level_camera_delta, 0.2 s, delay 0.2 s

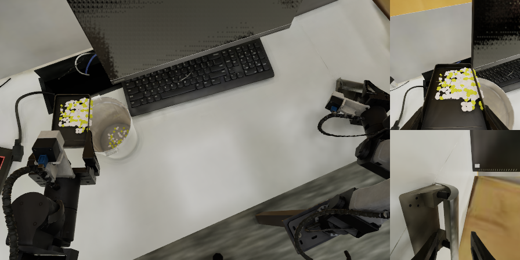R 461 717 328, 11 37 92, 10 -93 36, 40. L -243 542 146, -8 22 97, 99 11 6, 68. Camera 761, 0 96 29, 100 0 0

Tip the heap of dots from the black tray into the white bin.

R501489496503501498501 L500501500491521595493
